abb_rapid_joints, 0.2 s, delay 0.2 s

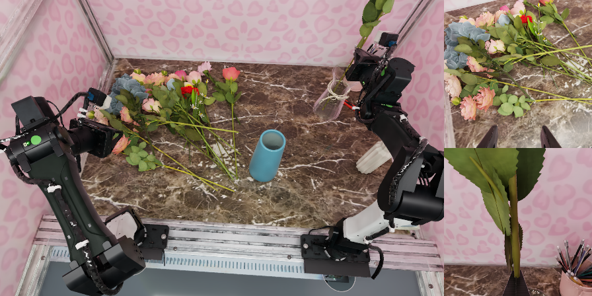R joints -9 95 65 25 -16 4, 514 -337 295, 99 12 -8, 11 -99 -10, 0. L joints 36 55 71 -78 36 47, 210 333 279, 65 -25 -72, -34 -94 1, 41. Camera -122 28 871, 46 3 -89, 6 -100 0
T_ROB_R: MoveAbsJ [-8.7,94.6,64.7,25.3,-15.7,3.6], vmax, fine, tool0;
T_ROB_R: g_MoveTo 0.0;
T_ROB_L: MoveAbsJ [36.3,55.4,71.1,-77.7,35.7,46.6], vmax, fine, tool0;
T_ROB_L: g_MoveTo 41.1;

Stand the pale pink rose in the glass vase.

T_ROB_R: MoveAbsJ [-9.2,96.3,60.9,32.8,-16.0,4.1], vmax, fine, tool0;
T_ROB_L: g_MoveTo 40.5;
